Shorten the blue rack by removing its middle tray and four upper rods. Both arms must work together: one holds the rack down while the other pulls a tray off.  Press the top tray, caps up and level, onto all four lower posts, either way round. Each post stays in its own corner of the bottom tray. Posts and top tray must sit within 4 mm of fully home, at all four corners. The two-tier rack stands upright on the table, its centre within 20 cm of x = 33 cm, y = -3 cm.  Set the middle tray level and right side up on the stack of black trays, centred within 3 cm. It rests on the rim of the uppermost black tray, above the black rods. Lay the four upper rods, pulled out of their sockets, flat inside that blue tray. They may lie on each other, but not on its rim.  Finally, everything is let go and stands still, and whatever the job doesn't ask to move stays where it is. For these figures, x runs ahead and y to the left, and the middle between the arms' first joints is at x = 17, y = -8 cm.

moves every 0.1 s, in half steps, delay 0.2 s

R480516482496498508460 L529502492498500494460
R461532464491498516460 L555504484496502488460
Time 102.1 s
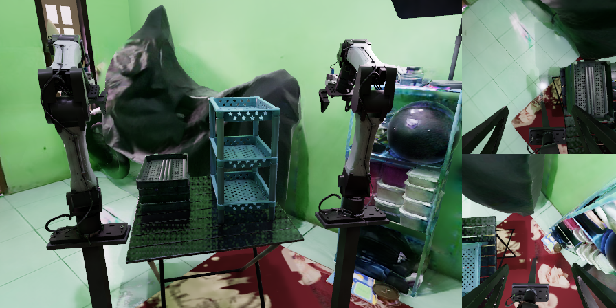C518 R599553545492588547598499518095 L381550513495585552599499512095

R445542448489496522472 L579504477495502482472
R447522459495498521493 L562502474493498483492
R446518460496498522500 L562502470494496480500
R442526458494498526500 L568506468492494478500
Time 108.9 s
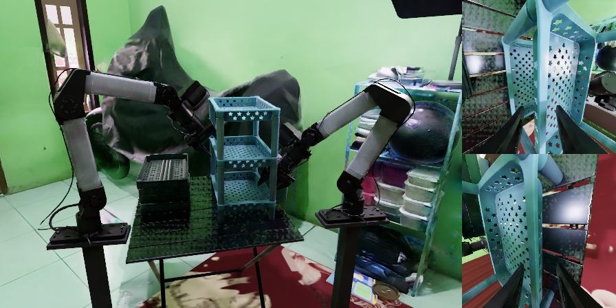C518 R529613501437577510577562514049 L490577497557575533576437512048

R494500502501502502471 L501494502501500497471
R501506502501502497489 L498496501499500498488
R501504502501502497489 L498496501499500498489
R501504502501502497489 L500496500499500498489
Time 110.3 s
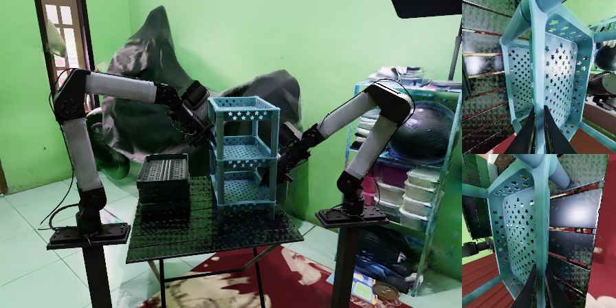C518 R528612501433574511575565515012 L490576497557575533577437512012

R513514501503500493490 L509418503503500483490
R516516501502502492490 L512422504505500482490
R514516500500502490490 L513422505506500481490
R516516499499502491490 L513422508509500482490
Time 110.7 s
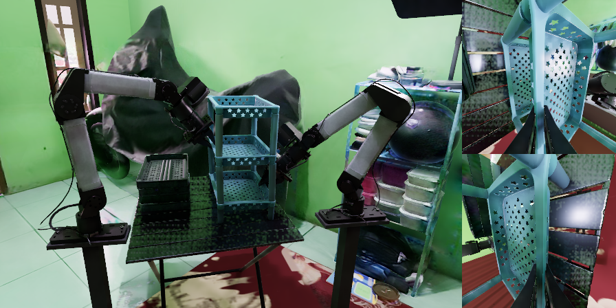C518 R527612501432573511573566517012 L489573496556577532577438514012

R516514499498502489490 L514420510509502482490
R516514499498504489490 L515416511509502482490
R516514499498504489490 L518420512511500480490
R514512500499504491490 L515432511510500483490
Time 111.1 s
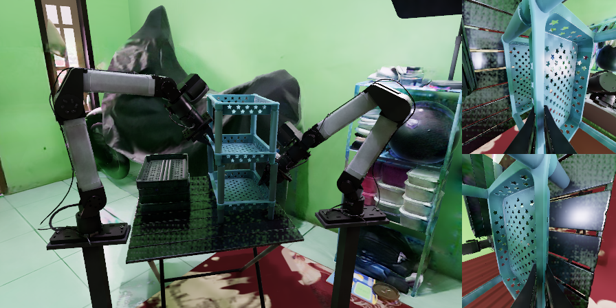C518 R527612501432573510573566517012 L489571496556577531577438514012

R513510501500502493490 L508452509508500487490
R510510500500502493490 L507456507506500488490
R510510500500500493490 L510454508506500488490
R510508500500500493490 L510454508508502487490
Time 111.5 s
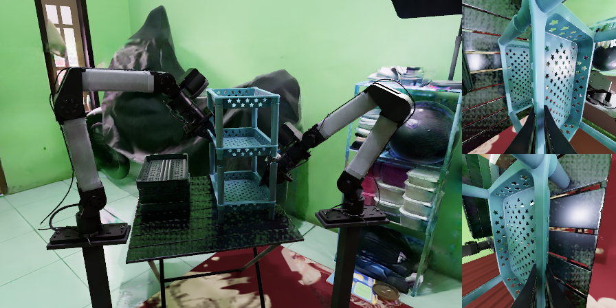C518 R528612501433573511574565515012 L490568497557575532576436514012

R510508500500500493490 L510454508507502485490
R509508499500500493490 L510454508507500485490
R509508499501500494490 L510454508507502485490
R509508499501500494490 L510454508507502485490
R510508500501500494490 L510454508507502485490
R510508500501500494490 L510454508507502485490
R509508499501500494490 L510454508507502485490
R509508499501500494490 L510454508507502485490
R509508499501500494490 L510458508506500488490
R510508500501500494490 L506468505506500491490
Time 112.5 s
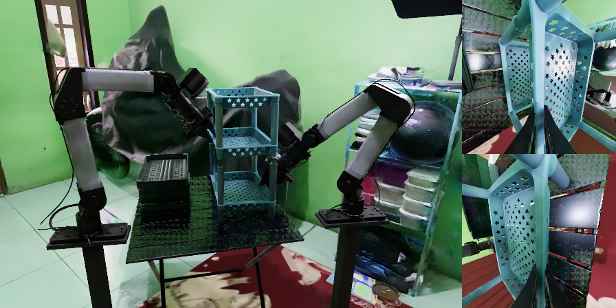C518 R528612501433574511574565515012 L490567497558574533575435514012

R510508500501500494490 L504478502505500494490
R509508499501500494490 L500488500
R509508499501500494490 L500490500
R509508499501500494490 L502490499
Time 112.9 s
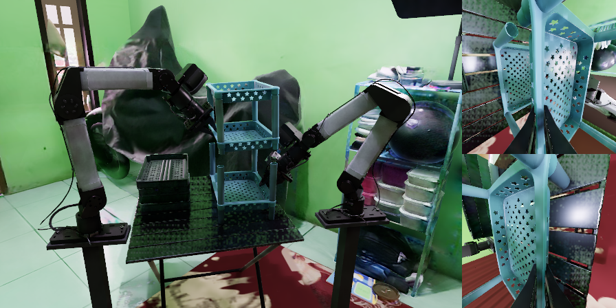C518 R528612501433574511574565515012 L491564498560572534573433513012

R510508500501500494490 L502490499
R510508500501500494490 L502490499
R510508500501500494490 L502490499
R509508499501500494490 L502490499
R509508499501500494490 L502492499
R509508499501500494490 L502494499
R509508499501500494490
R510508500501500494490
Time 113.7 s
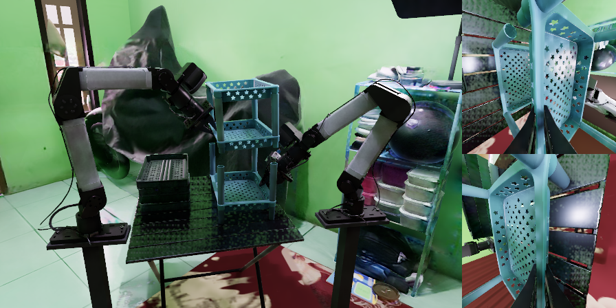C518 R528612501433574511574565515012 L491562498561571535572432512012

R508508502501500494490
R507508500501500494490
R507508500501500494540 L471502508499502503490
R507508500501500494540 L442500518499502506490
R506506501499500496540 L416500526497502507490
R494494499499500503513 L428512516495502511490
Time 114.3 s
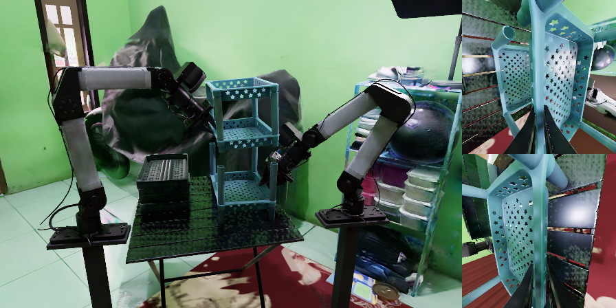C518 R530614501436576512577562515050 L489560499563569536571431510012

R496466501499498506507 L430526507491506516490
R499440503499498506500 L429536503488510518490
R503416505498498508500 L412538507486510519490
R493420507501498512500 L427532504489506515490
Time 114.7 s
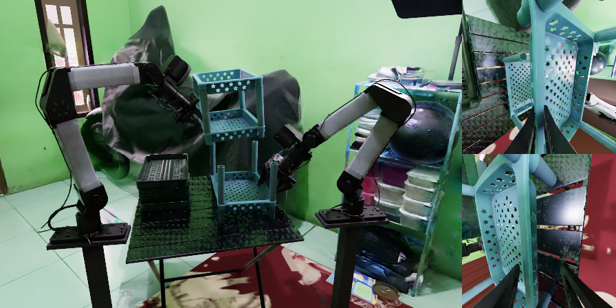C518 R533614501439579511579559515062 L478557505561569538572431510012

R496420501498498508500 L430530497487510514490
R497420492495496506500 L429530496486512515490
R498402494496496508500 L416532502484512516490
R492414496497498509500 L433528498485508513490
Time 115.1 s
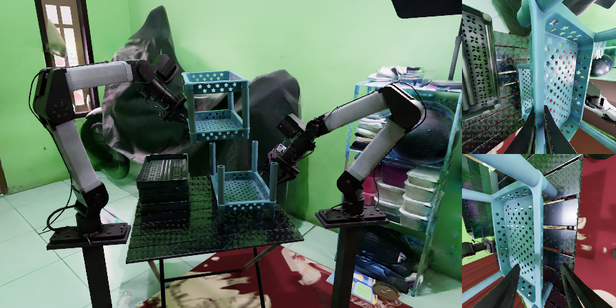C518 R534605502439578513579559515062 L466557509558572538575434509012

R493416490494496509500 L437518493488512511490
R493414486493496507500 L435508494488514508490
R490394485494496509500 L422504500488512508490
R486410487495496511500 L440506498487510506490
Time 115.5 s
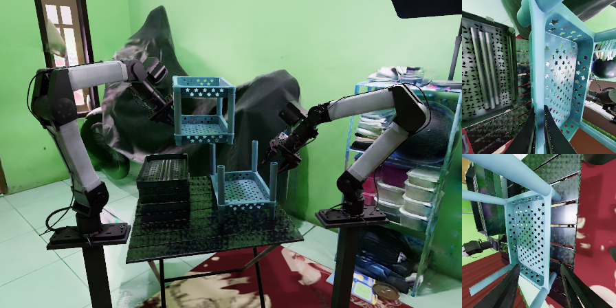C518 R535594503439578514579559515062 L454560513554576536579439511012

R486410487495498511500 L446514491486512507490
R488412486494498509500 L444520493483514507490
R484392487494498509500 L428522501480512506490
R482412488495498511500 L446524499480510506490
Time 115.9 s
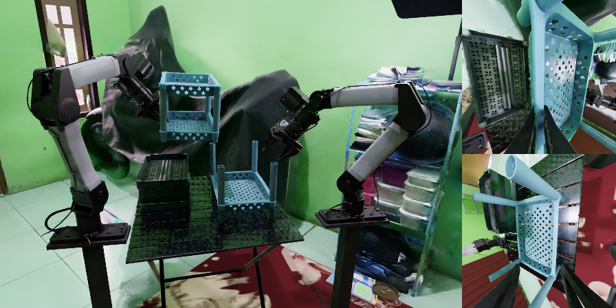C518 R535582503439578514579560515062 L443557517551577538581442509012

R471424493494500509484 L460540491479512505490
R460428498494502509484 L467552484479514505490
R443410505496504512490 L462562487477512506490
R453424506497504514500 L469560487476508504490
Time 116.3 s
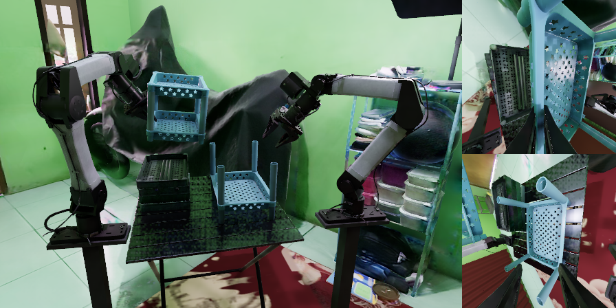C518 R533571502438577513578560516047 L433558521548579538584446507012

R446432510499506516500 L486574480475508503490
R438440519499506516500 L500584476474508501490
R418432525499508520500 L500590476477504501490
R432440520499506520500 L500568483481502501490
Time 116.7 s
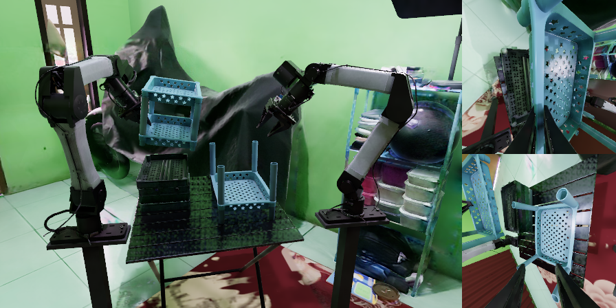C518 R526562505437576515577562515046 L428565521545582535586450507012

R427434521501506523500 L501560487487502502490
R422426524503506525500 L504560488489502502490
R405418531504508527500 L503574483488502504490
R421432523504506524500 L501562480485500503490
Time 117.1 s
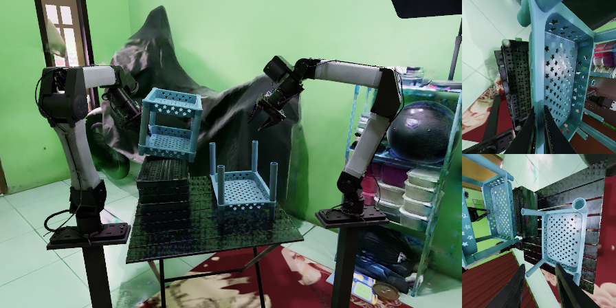C518 R518558508435574517576563513046 L428573522543584533587452508012

R421434523504506524500 L505540482488502501490
R419430524503506525500 L506522484490502500490
R405422531504508527500 L506520481489502498490
R424436523501506523500 L506522477486502497490
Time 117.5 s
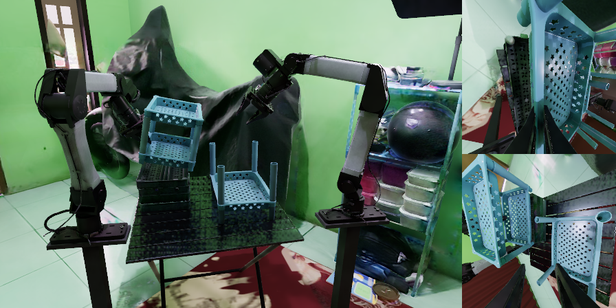C518 R508553513433571520574566513046 L427578522541585533588454508012

R422448520501506523500 L506522474484502499490
R420454521500504522500 L505522472484502499490
R409452524501504523500 L505524472484502499490
R423456519502502520500 L505522472483502497490
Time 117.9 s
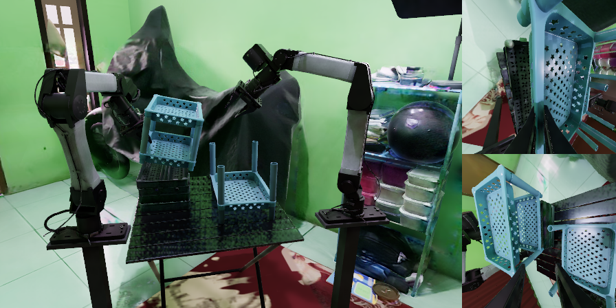C518 R499549517431569523572568512046 L427578523541585533589454508012

R433466512501502519500 L505522472483502497490
R442470508501500519500 L505524472483502497490
R442472508501500519500 L505522472483502497490
R444474507500500517500 L505522472483500497490
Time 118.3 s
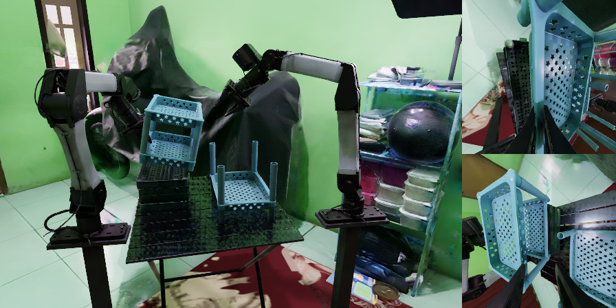C518 R491549520430567525571569512046 L427578523541585534589454508012

R447472505500500517500 L505522472483500497490
R451468502501500519500 L505522472483502497490
R455468502501500519500 L505524472483500497490
R453468503499500520500 L505522472483500497490
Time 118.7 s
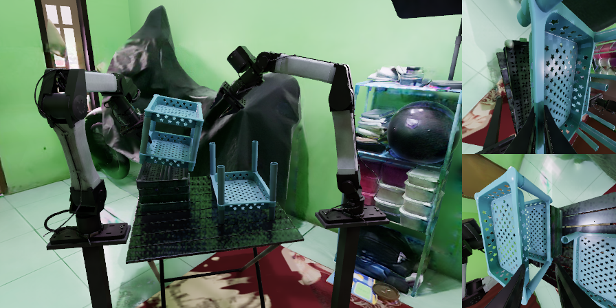C518 R487551521431568525571569512046 L427578523541585534589454508012

R453468503498500518500 L505522472483502497490
R457468501500500517500 L505522472483502497490
R463468499500500517500 L505522472483500497490
R469468497500498517500 L505522472483500497490
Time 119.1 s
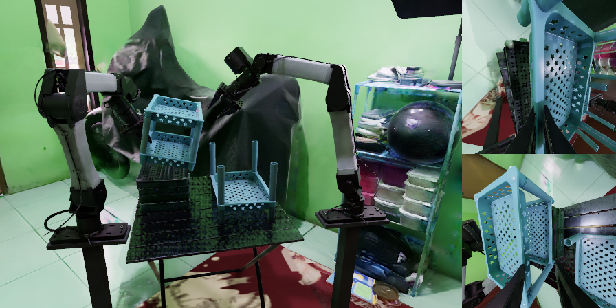C518 R484551522430567525571570511046 L427578523541585534589454508012

R471466496500498517500 L505522472483500497490
R472466498500500517500 L505524472483500497490
R472466498500500517500 L505522472483500497490
R471468496500498517500 L506520474484502499490
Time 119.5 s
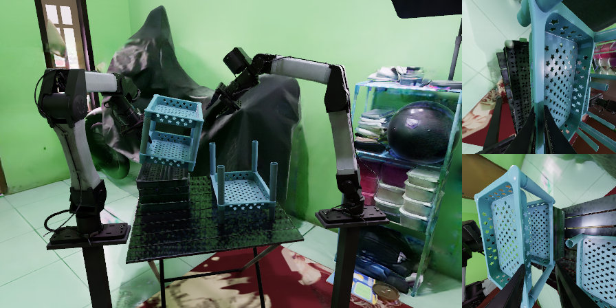C518 R484551522430567525571570511046 L427578523541585533589454508012

R471466496500498517500 L505516475486502497490
R472468498500498517500 L505516475486500497490
R471468496499498516500 L505516475486500497490
R471468496499498516500 L505516475486500497490
R472468495499498516500 L505516475486500497490
R473470497499498516500 L505518475486500497490
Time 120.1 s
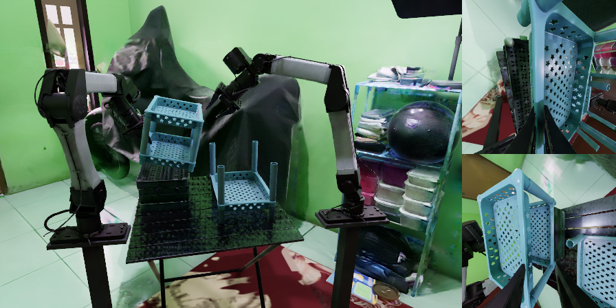C518 R484551523430567526571570512046 L427579522541585533589454508012

R473470497499498516500 L504516478486500497490
R473470497499498516500 L505510482489500498490
R473470497499498516500 L504506488492500496490
R472470495499498516500 L505504489492500496490
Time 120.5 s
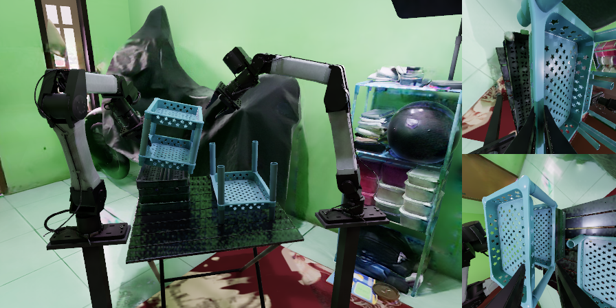C518 R484551523430567526571570512046 L427580521541586530589455509012

R472472495499498516500 L505504489492500496490
R475474495497498514500 L505504489493500497490
R478476493497498514500 L505504489493500497490
R478478493497498514500 L505504489493500497490
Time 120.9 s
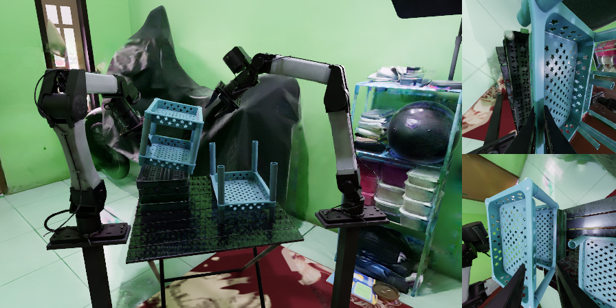C518 R483550523429566526570571512046 L427580520541586530589455509012

R478478493498498511500 L503504491493500497490
R480480492498498511500 L503504491493500497490
R481480494498498511500 L503504491493500497490
R481480494498498511500 L504504492495500496490
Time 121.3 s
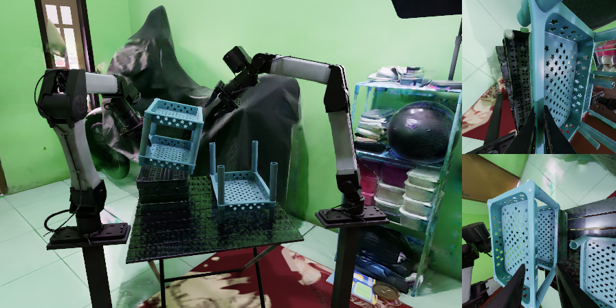C518 R483550523428565526569571511046 L427581520541586529589455509012

R481480494498498511500 L503502493495500496490
R481482494498498511500 L504502495495500496490
R481480494498498511500 L504502495495500496490
R484482494498498508500 L504502495495500496490
R485484493498498508500 L504502495495500496490
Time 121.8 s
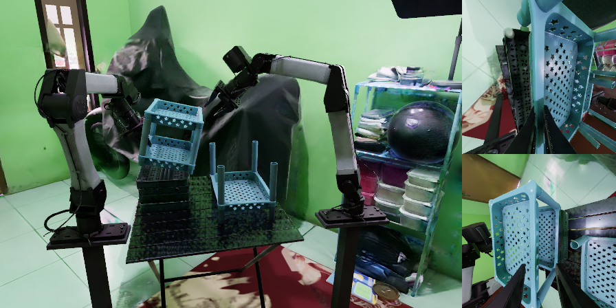C518 R482549523428564526568572511046 L427581520541587529589455509012

R485486493498498508500 L504502495495500496490
R487488495497498507500 L504502495
R487488495497498507500 L502502496
R488488494497498507500
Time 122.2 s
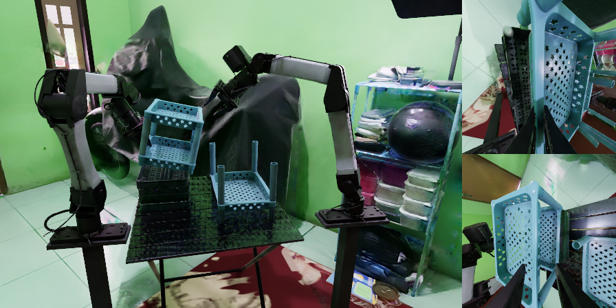C518 R482549523427564526568573511046 L428581519542586528589454509012

R487488495497498507500
R488488494497496507500
R487488495497496507500
R487488495499496506500
R488488496499498506500
R489488495499498506500
R489490495499498506500
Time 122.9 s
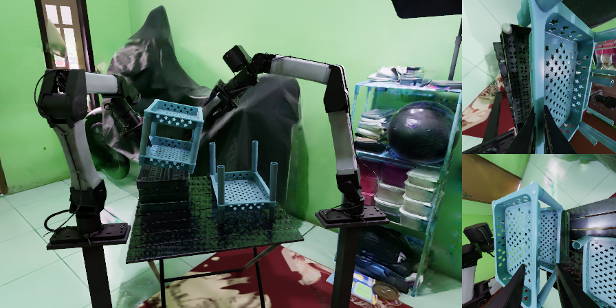C518 R482549523427564526568573511046 L428581519542586528588454510012

R489490495499498506500
R472502490496498512500
R453516484495500518500
R437528490495500518500
R430526497494500516500
R444506507499500516500
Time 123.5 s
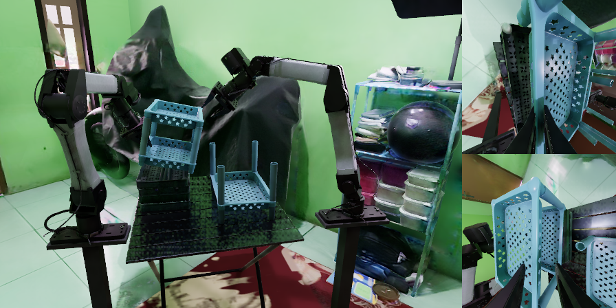C518 R478553521426562525566574510046 L428581519542586527588454510012

R464498508498500511500
R480484502501500512460
R487478499501500512460
R489480498500500510476
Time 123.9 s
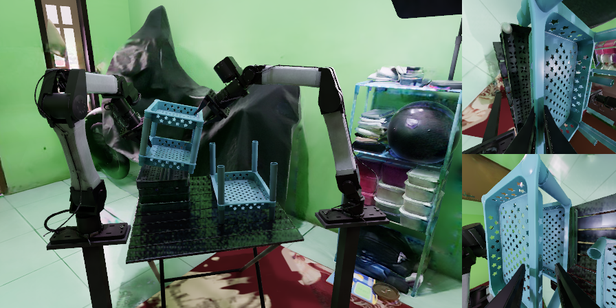C518 R472556522425561525564576509025 L428581519542587527588454510012

R492484498498500508489
R492482498498500508489
R492484498498500508489
R493474497498500508490 L501502502
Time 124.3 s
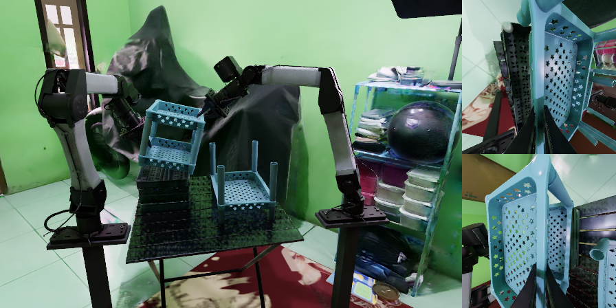C518 R472556522424560525564576510012 L428581519542587527588454510012

R496466498498500508490 L501506502
R496458498498500508490 L499510503
R499452498498500508490 L498514501
R499452498498500508490 L493516500
R500450500498500508490 L487516499500498507490
R498442501500500510490 L484514501501498509490
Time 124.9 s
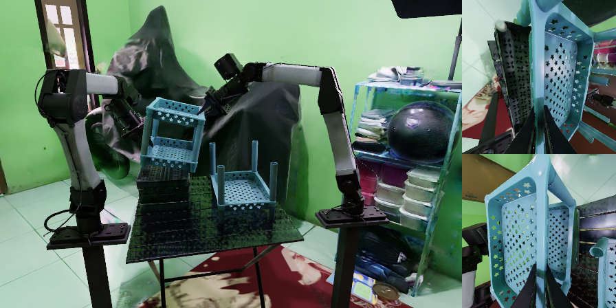C518 R473553522425561525564576509012 L430581519546585526586450509012

R499438503501500512490 L481514501501498512490
R499440503501498512490 L479516498499498513490
R501450502501498509490 L481516496499498513490
R500462500499498506490 L481516496498498511490
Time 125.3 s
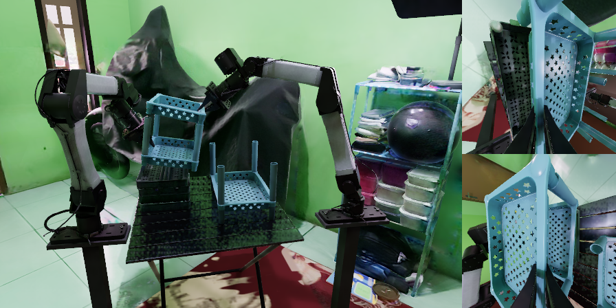C518 R473547522424559525563577509012 L430581519547584527586449509012

R497472499 L481516496498498511490
R498474501 L482516495498498511490
R498476501 L482516495498498511490
R498478501 L482516495498498511490
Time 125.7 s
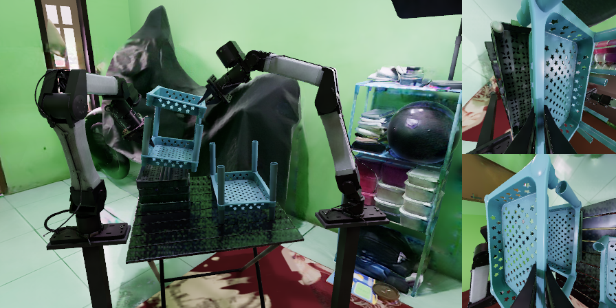C518 R474544522424559525563577509012 L430581519547584527586450509012

R497482502500498507490 L481514496498498511490
R497484502500498507490 L481514496498498511490
R494484502500498507490 L483512497500498510490
R494486502500498507490 L485512496498498508490
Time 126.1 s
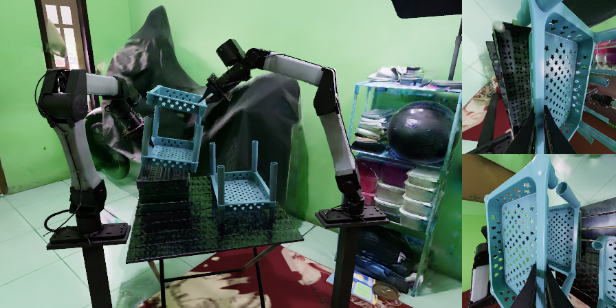C518 R474543521424560525563577509012 L430581519546585527586451509012

R495486503500498507490 L487510495498498508490
R495486503500498507490 L488508496500500507490
R495486503500498507490 L488508496500500507490
R494484502500498507490 L488506496500500507490
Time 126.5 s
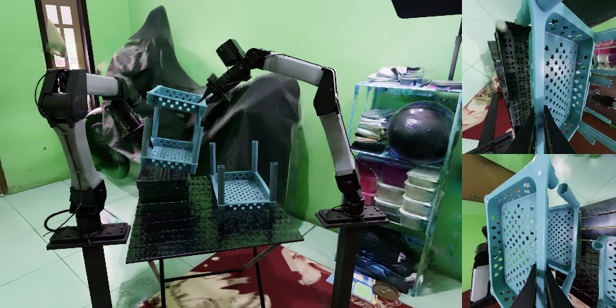C518 R474543521424560525563577509012 L429582519545585527587451510012

R494486502500498507490 L489506498500500507490
R494486502500498507490 L489506498500500507490
R494486502500498507490 L489506498500500507490
R495486503500498507490 L489506498500500507490
R495486503500500507490 L489506498500500507490
R495486503502500506490 L491506497
R494486502502500506490 L493504497
R494486502500498507490 L495504496
R494484502500498507490 L496502498
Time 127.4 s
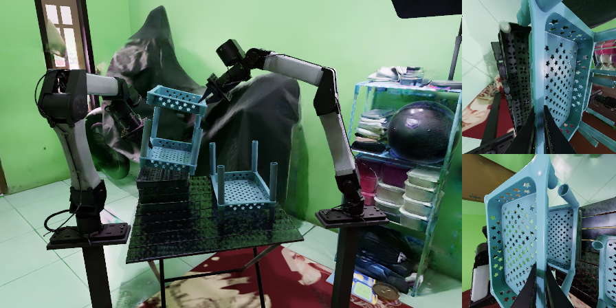C518 R474543521424560525563577509012 L428583519543586527588454510012

R494486502500498507490 L498502497
R494486502502500506490
R494486502502500506490
R494486502500498507490
R495486503500498507490
R494486502500498507490
R495486503502500506490
R494486502502500506490
R495486503502500506490
R494486502500498507490
R522484490501498504490
R551484479
R576478469502498503490
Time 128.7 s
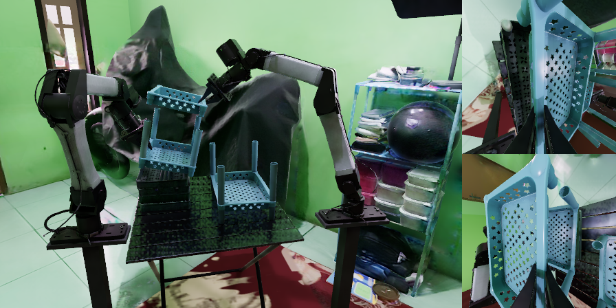C518 R474544521424560525564577509012 L428583519542587527588454510012

R568452472505496511490
R568436475509496516490
R571450473506496513490
R581470469505496507490
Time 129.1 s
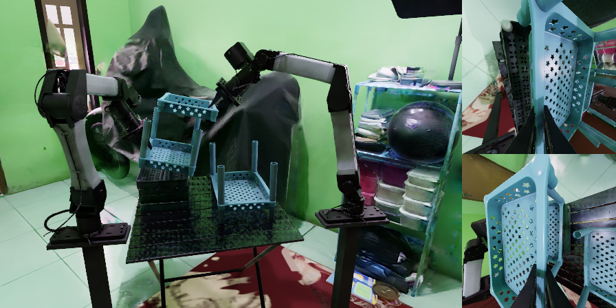C518 R486544517426562524566575509012 L428583519542587527588454510012

R562472474505496507490
R566472472505496507490 L500504500502498492490
R570478471503496505490 L500508500501498484490
R584484467 L504508502504498478490
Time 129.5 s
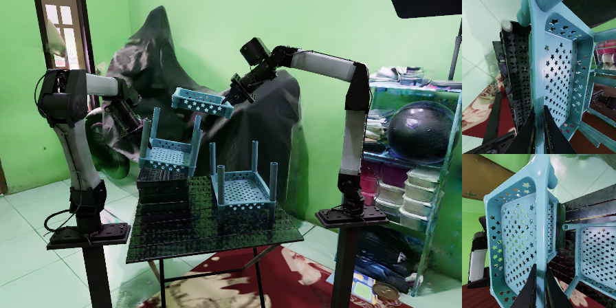C518 R496542513425562525565575510012 L428583519542587527588454510012

R568480472 L511500509507500478490
R567492471502496503490 L517496510511502473490
R569508470 L518494512511504470490
R578526468501494497490 L517496510512502468490
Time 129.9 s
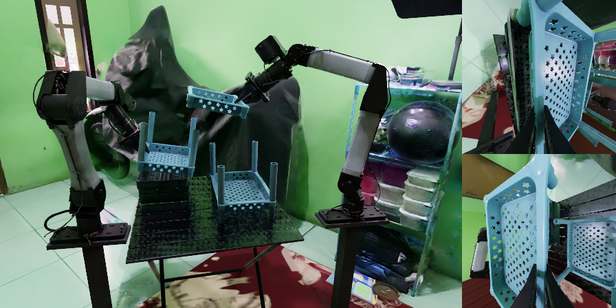C518 R508541509425561525565575511012 L426586517547584527585448514012

R562512474 L518492512511504473490
R548520479502494503490 L521488512511504480490
R540542480502494503490 L519482514510506486490
R542564480 L515484511509504489490
